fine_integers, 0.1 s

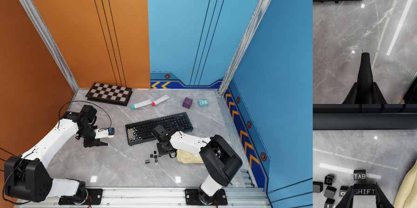R 234 -114 28, 22 3 -98, 24 -97 3, 34. L 231 249 127, 3 -11 -99, -97 -24 -1, 23. Camera -124 -59 885, 64 0 -77, 0 -100 0
23380,-11446,2821,30966,3884,3455,3404,23110,24857,12689,24145,-18992,1447,2330

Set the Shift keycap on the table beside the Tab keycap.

22906,-11661,2452,31124,4011,3271,3064,23104,24857,12698,24146,-18993,1449,0
